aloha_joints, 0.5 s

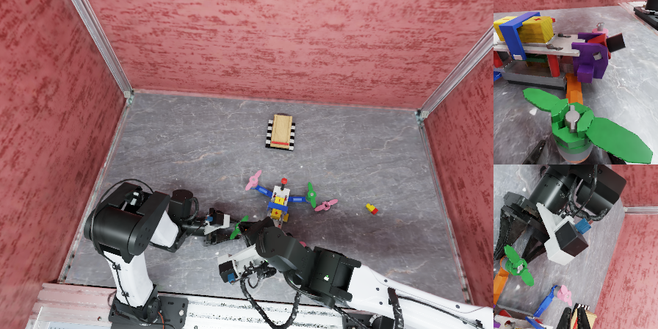R joints 69 82 56 -11 15 -71, 193 69 189, 53 62 -58, 48 35 81, 6. L joints -12 114 20 50 70 44, 228 97 20, 5 -97 -26, -100 -4 -4, 44. Camera 25 54 827, 47 3 -88, 8 -100 1
[-0.206, 1.995, 0.352, 0.876, 1.215, 0.776, 0.46, 1.200, 1.430, 0.983, -0.195, 0.264, -1.233, 0.07]

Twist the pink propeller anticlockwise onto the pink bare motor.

[-0.090, 1.910, 0.468, 0.186, 1.351, 1.334, 0.46, 0.615, 1.501, 1.151, -0.957, -0.025, -1.611, 0.41]
